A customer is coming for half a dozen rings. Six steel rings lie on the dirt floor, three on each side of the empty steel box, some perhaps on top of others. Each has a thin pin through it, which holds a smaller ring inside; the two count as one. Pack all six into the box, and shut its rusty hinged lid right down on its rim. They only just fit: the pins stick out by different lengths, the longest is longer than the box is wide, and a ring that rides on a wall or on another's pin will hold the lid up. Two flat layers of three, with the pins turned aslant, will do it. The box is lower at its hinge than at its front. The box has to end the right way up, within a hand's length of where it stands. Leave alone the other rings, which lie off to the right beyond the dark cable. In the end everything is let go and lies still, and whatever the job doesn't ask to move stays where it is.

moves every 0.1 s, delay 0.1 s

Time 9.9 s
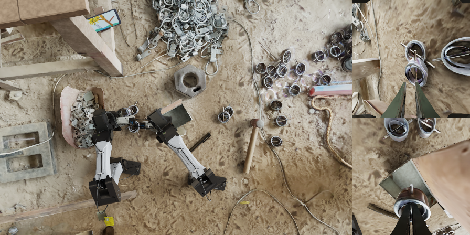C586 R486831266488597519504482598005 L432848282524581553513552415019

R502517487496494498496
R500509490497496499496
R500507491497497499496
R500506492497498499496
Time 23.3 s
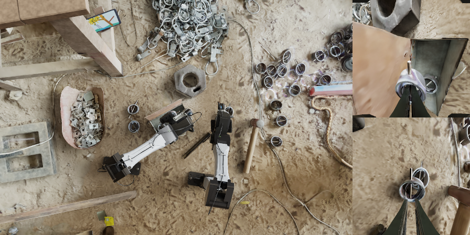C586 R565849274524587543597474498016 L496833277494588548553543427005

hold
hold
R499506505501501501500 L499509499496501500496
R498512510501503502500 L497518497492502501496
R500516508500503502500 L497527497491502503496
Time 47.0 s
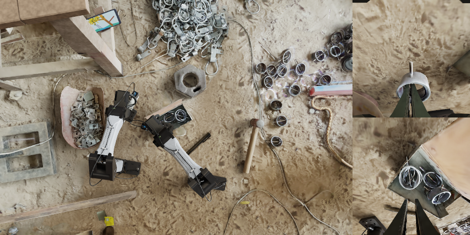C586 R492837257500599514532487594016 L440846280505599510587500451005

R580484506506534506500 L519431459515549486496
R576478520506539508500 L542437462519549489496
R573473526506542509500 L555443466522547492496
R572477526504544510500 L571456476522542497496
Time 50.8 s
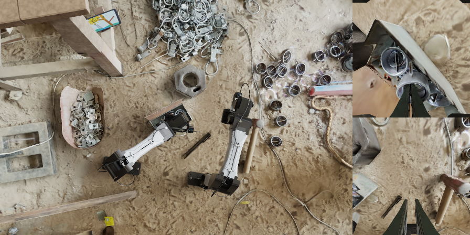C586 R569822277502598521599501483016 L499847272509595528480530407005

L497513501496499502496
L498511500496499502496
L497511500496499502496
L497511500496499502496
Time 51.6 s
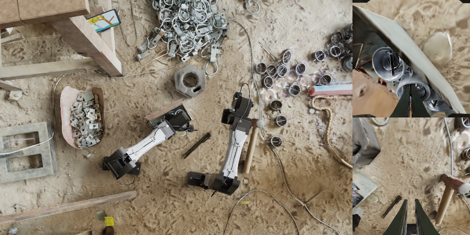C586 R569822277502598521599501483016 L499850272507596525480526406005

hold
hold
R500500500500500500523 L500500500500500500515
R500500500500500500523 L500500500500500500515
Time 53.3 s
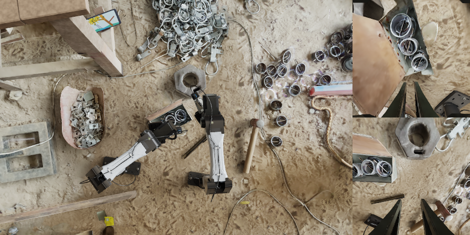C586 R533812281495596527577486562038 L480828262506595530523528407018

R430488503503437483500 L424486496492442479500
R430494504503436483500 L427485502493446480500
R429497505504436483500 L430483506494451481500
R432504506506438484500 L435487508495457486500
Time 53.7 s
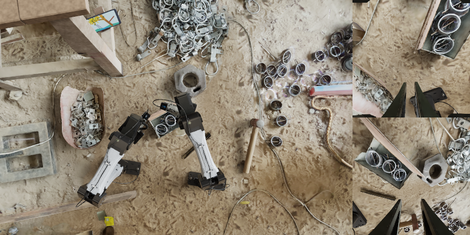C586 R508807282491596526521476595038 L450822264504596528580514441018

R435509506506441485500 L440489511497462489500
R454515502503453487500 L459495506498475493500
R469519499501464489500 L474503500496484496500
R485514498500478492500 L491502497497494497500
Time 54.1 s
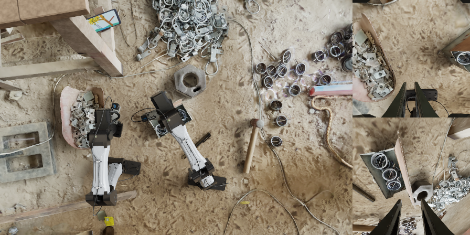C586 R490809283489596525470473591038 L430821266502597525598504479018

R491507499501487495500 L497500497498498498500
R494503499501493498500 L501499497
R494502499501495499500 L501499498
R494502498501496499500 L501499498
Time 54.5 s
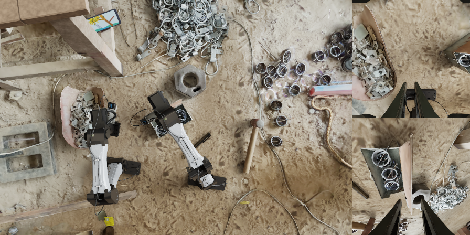C586 R488812283490597522454476585038 L427822266502597523599501485018

R494502498501496499500 L501499498
R495502499501497499500 L501498498
R498502499 L501498499
R500502499 L500498500
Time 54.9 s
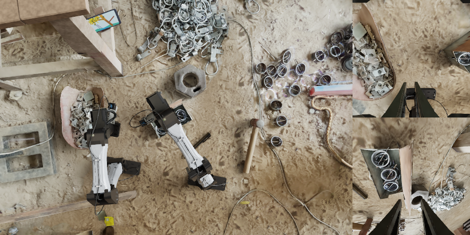C586 R486812283490597523451475584038 L428822265503598522599501485018

R501502499 L500498501
R500503499 L500498501
R501503499 L500498501
R501503498 L500498501
R501502498 L500498501
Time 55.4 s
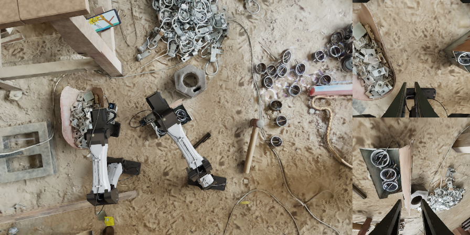C586 R486812283490597524451474583038 L428822265503598522599500484018

hold
hold
hold
hold
R501495487502506501478
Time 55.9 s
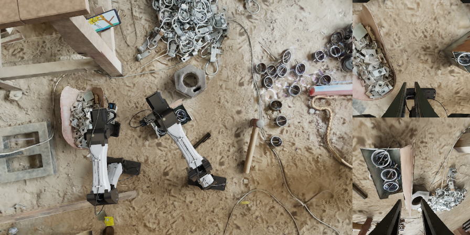C586 R486813283490597523451475584038 L428822265503597522599501484018

R502493474504512502478
R499504458501526506490
R496514452498538511500
R493538457489549513500
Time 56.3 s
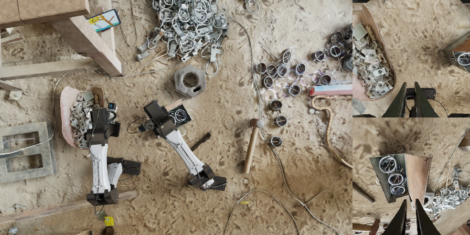C586 R485816275492597524456475586018 L428822265503597522599501484018

R490557464482556514500
R492556477484549511500
R493548483487540509500
R495535492491526507500
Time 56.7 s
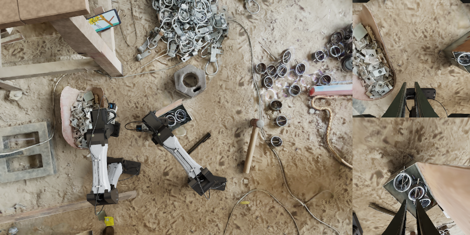C586 R483833263493598518505483598018 L428822265503597522599501484018

R498529495493516504500
R499518497495509502500
R499510498496505502500
R499506499496504502500
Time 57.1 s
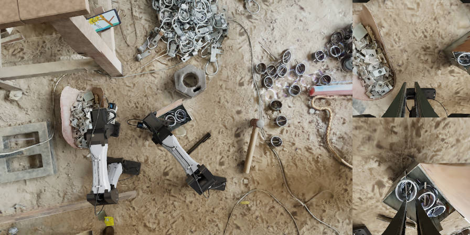C586 R483840262492599515521487597018 L428822265503597522599501484018

R499505499497503502500
R499505499497503501500
R500505499497502501500
R500504499497502501500
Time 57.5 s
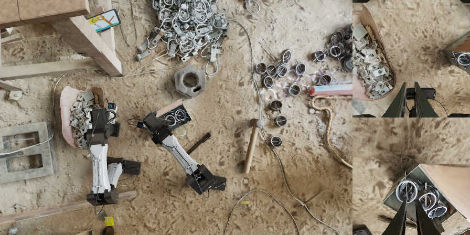C586 R483841262492599514522488597018 L428822265503597522599501484018

R499502499
hold
hold
hold
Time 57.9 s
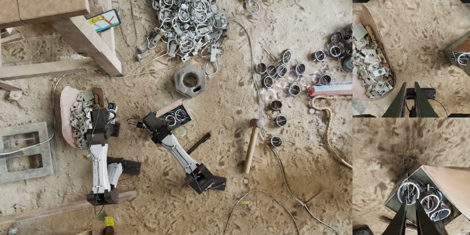C586 R482842261491599512523490597018 L428822265503597522599501484018

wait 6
R503506500498502498500
R506514499496504497500
R505516500496504497500
R503514500497503498500
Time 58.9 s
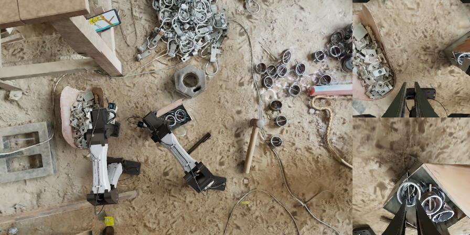C586 R483845261493599509525492597018 L428822265503597522599501484018

R502513499497501498500
R501513499498500498500
R501514500498500498500
R501513500498500498500
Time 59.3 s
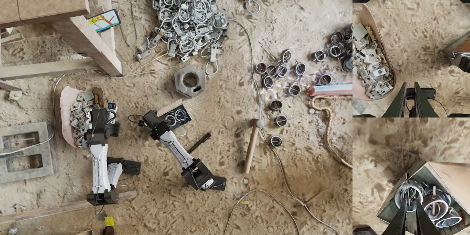C586 R484848261496600506526495596018 L428822265503597522599501484018

R499511502
R498508504
R498505504
R498502504
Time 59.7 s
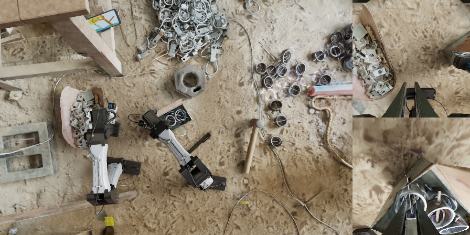C586 R484851261498600504526497596018 L428822265503597522599501484018

R498500504
R499500504
R499500504
R499500504
R499500504
R500500503
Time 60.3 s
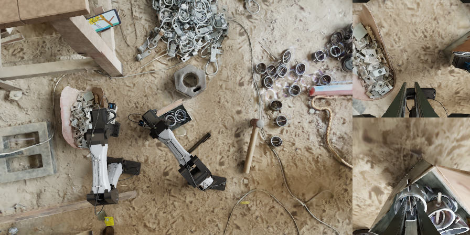C586 R484852261497600504526497596018 L428822265503597522599501484018

R500500503
R500499502
hold
hold
R499499503501500501482
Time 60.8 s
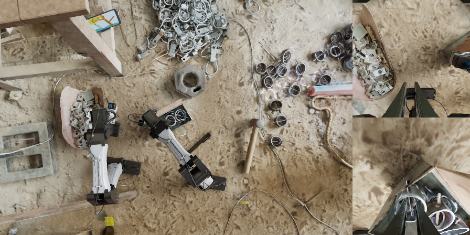C586 R483852261497600504526497596018 L428822265503597522599501484018

R498499504501500501482
R499499502
R499499500
R501496500501499499500
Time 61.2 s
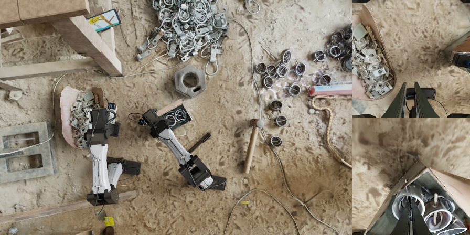C586 R483852262497600505527496596005 L428822265503597522599501484018

R504492501502498498496
R507494501502497496496
R510496501502496495496
R509497501502496495496
R508497501502497496496
R508497500501498496496
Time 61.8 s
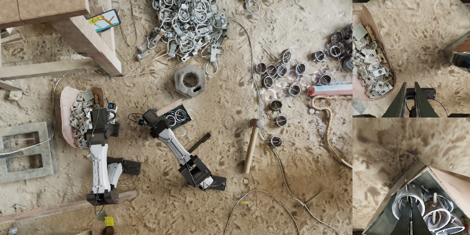C586 R484852263498600506525495597005 L428822265503597522599501484018

R508497500501498496496
R508497500501498496496
R508497500502498496496
R506497501502499497496
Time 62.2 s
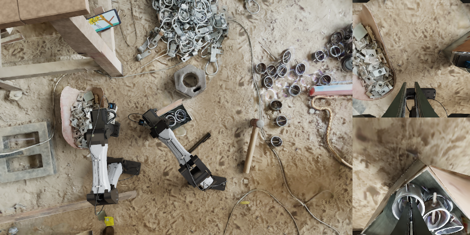C586 R484852263499600506524494597005 L428822265503597522599501484018

R505497500
R504497500
R504497500
R504497500
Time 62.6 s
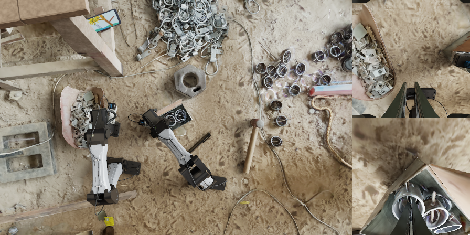C586 R485852263500600507523493597005 L428822265503597522599501484018

R503498500
hold
hold
R499499499
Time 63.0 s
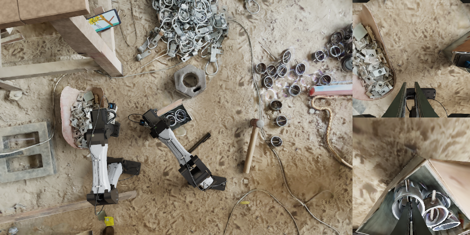C586 R486852263502600508523492597005 L428822265503597522599501484018

hold
hold
R499499498
R499499499
R498499499
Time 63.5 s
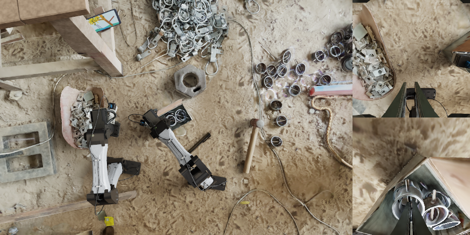C586 R486852263502600508523492597005 L428822265503597522599501484018

R498499499
R498499499
R498499499499500501514
R498499499499500501509
R498499500500500502505
R497501500
R497502499
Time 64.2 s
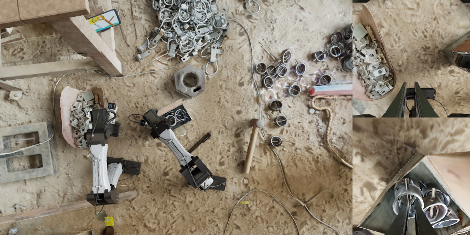C586 R487851263502600508523492597013 L428822265503597522599501484018

R498503499
R498503499
R493486502501499502500
R488468504504499504500
R489449503505496504500
R491436502507493504500
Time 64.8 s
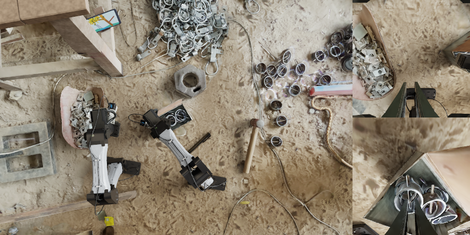C586 R487849263503600507523492597013 L428822265503597522599501484018

R499428509509481503527
R505426516512469501527
R504432527513459501512
R504437536512455500500
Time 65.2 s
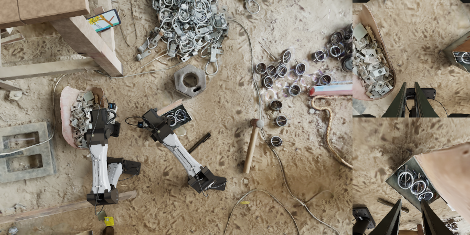C586 R487828264498599513512487599038 L428822265503597522599501484018

R501452544512455498500
R495469549512455495500
R494500537504464491500
R495519523499473489500
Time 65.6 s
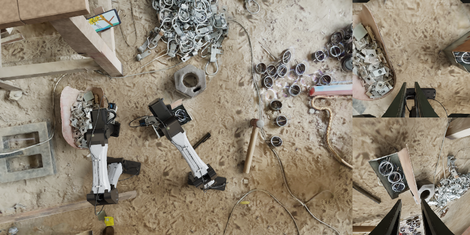C586 R489807279488595528471470591039 L428822265503597522599501484018

R496519510497483492500
R496511505498489496500
R496505504499493498500
R496504504499496499500
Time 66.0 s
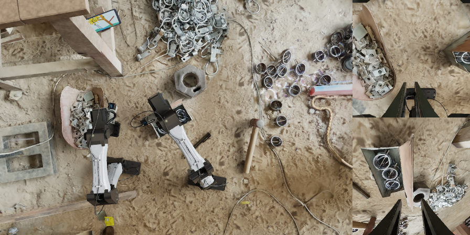C586 R488811282491596525455474585039 L428822265503597522599501484018

R496504504499497499500
R496504504499497499500
R497505503
R498505501
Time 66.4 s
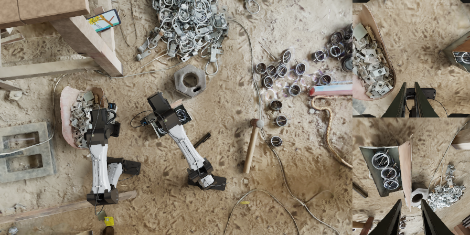C586 R488811283491596525453474584039 L428822265503597522599501484018

R499502500
hold
hold
hold
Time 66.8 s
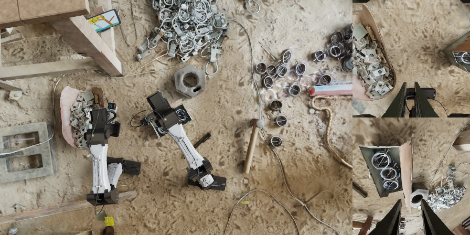C586 R487812283491597524452475584039 L428822265503597522599501484018

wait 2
R498513500497500499500
R496526500495499498500
R496534498494499498480
R497537495494498497480
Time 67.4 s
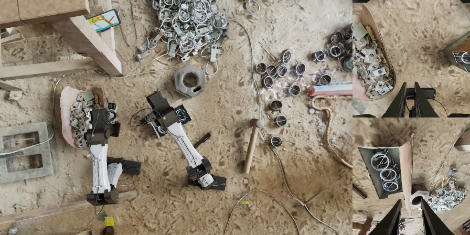C586 R487815284491597522451476584034 L428822265503597522599501484018

R506524480498498499491
R514511468502498501500
R521502458508499505500
R522493458515499509500
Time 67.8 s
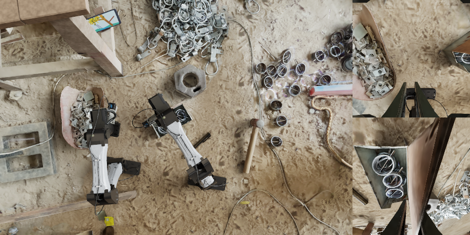C586 R489826279492598519451480585020 L428822265503597522599501484018

R522502459518499510500
R520514461518498510500
R519524463517498509500
R518529465517498508500
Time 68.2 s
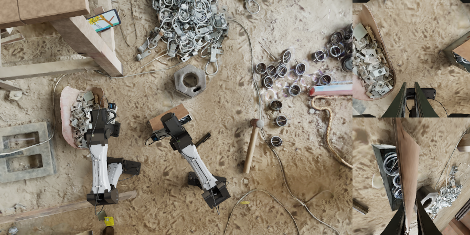C586 R495826269481591537454458579020 L428822265503597522599501484018

R514530471517499508500
R512530476517499508500
R509524484513499505500
R507519488509500503500
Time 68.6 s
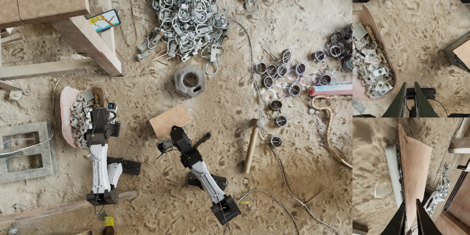C586 R500837260468577555461436566020 L428822265503597522599501484018

R503509494506500501500
R503505494503500500500
R503502495
R502501495
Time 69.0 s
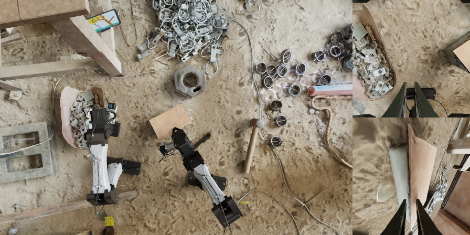C586 R501840259466574558462433563020 L428822265503597522599501484018

R502502495
R502502495
R502502497
R502502498
R502502499
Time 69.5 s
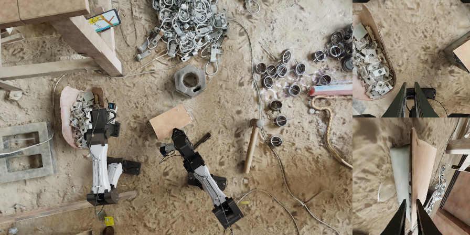C586 R501840258466573560462431562020 L428822265503597522599501484018

R501502499
R501502499
hold
hold
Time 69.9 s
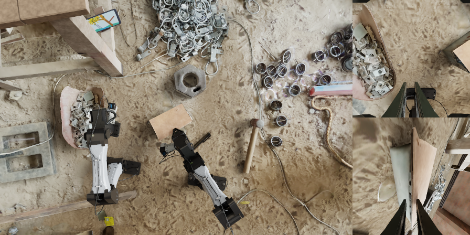C586 R501840258466572560462431561020 L428822265503597522599501484018

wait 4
R503496495500500500510
R505490491501500500510
R505472491503500502505
R502455494506500504500
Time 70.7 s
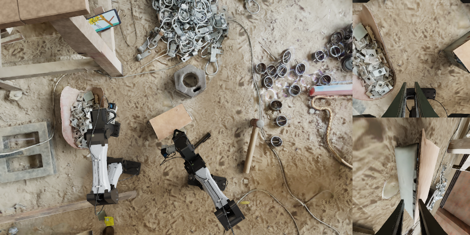C586 R503840256467574559461432562029 L428822265503597522599501484018

R499441496506500505500
R496428498507500506500
R497446499504501504500
R498469499501501502500
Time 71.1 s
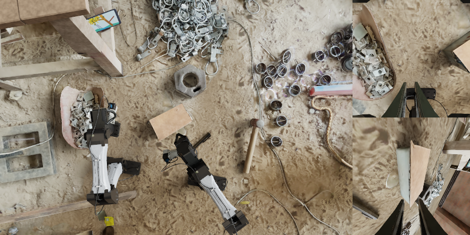C586 R505828251467573559460432561029 L428822265503597522599501484018

R498485501
R497486503501501503500
R495484505502501504500
R495484505502501504500
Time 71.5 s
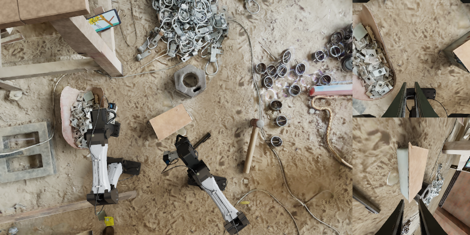C586 R506826250468575558458434563029 L428822265503597522599501484018

R495484505502501504500
R495484505502501504500
R496487504502501503500
R497493502
R498497501
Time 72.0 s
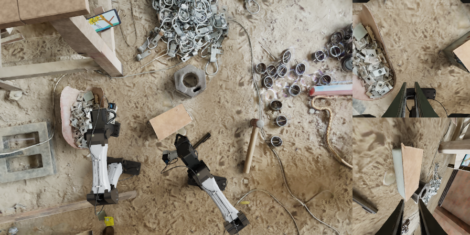C586 R505823251467573560461432562029 L428822265503597522599501484018

R499498501
hold
hold
hold
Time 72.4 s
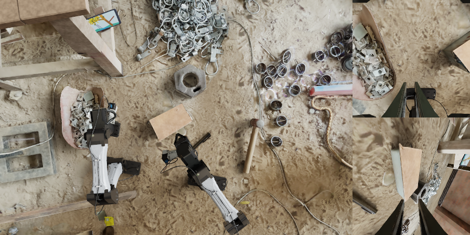C586 R505822251467573560462431562029 L428822265503597522599501484018

hold
hold
hold
hold
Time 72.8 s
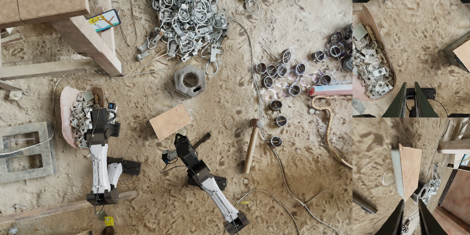C586 R505822251467573560462431562029 L428822265503597522599501484018

hold
hold
hold
hold
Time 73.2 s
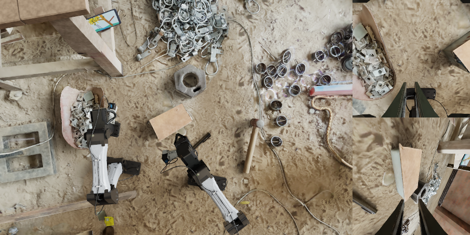C586 R505822251467573560462431562029 L428822265503597522599501484018

hold
hold
hold
hold
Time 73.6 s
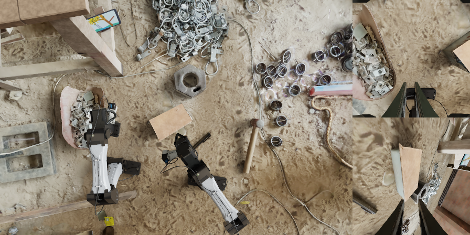C586 R505822251467573560462431562029 L428822265503597522599501484018

done
